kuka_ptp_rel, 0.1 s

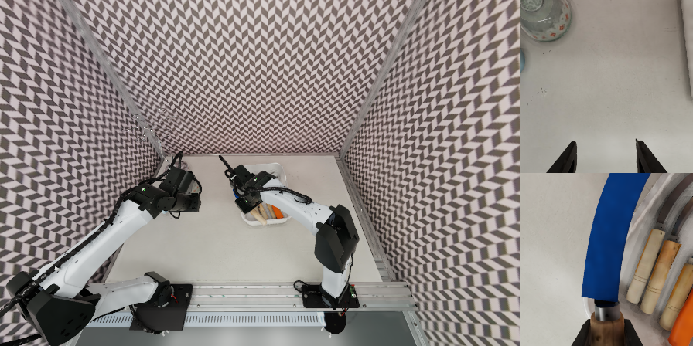R joints 46 107 96 -58 0 3, 303 6 155, 22 23 -95, 69 -72 -2, 22. L joints -24 74 69 -60 -11 -21, 286 213 203, 45 0 -89, -1 -100 -1, 46. Camera -42 -58 798, 63 1 -78, 0 -100 -1

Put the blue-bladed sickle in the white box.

R: PTP_REL {A1 -1.22, A2 2.17, A3 3.06, A4 -0.93, A5 0.55, A6 1.27}
R: GRIP(0.0)
L: GRIP(46.3)
